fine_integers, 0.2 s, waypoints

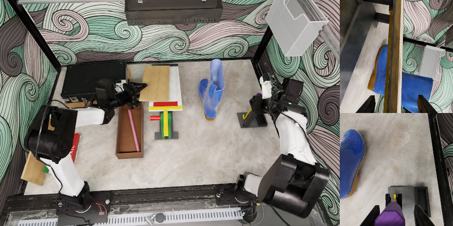R 329 -403 175, 70 0 -72, 1 -100 0, 42. L 433 64 147, 54 -81 -24, 27 -10 96, 50. Camera -124 -23 853, 52 -2 -85, -5 -100 -1
32913,-40267,17534,29101,157,11820,4204,43307,6412,14729,16922,6757,2961,5041

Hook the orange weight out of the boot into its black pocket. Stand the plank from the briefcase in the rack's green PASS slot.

33131,-40079,17354,29240,215,11842,0,43985,6396,15498,16734,6821,3182,1964
